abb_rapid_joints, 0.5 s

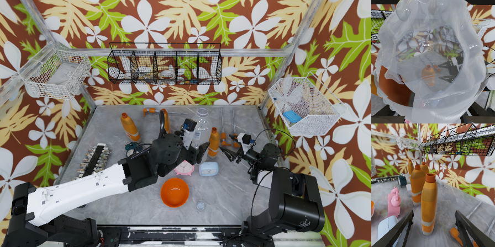R joints -18 92 27 60 -68 -7, 356 -252 164, 63 77 -5, 78 -63 4, 79. L joints -63 90 78 -7 -20 -11, 275 -106 318, 71 -64 -30, -65 -75 8, 73. Camera -44 -58 800, 63 0 -78, 0 -100 0
T_ROB_R: MoveAbsJ [-17.7,92.1,26.8,60.4,-68.2,-7.5], vmax, fine, tool0;
T_ROB_R: g_MoveTo 78.8;
T_ROB_L: MoveAbsJ [-62.8,89.5,78.3,-7.2,-19.9,-10.9], vmax, fine, tool0;
T_ROB_L: g_MoveTo 72.7;

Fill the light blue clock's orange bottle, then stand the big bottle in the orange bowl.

T_ROB_R: MoveAbsJ [-19.4,85.3,27.3,45.2,-65.4,-11.6], vmax, fine, tool0;
T_ROB_R: g_MoveTo 80.1;
T_ROB_L: MoveAbsJ [-70.3,80.6,58.1,11.9,-35.9,-8.9], vmax, fine, tool0;
T_ROB_L: g_MoveTo 60.5;
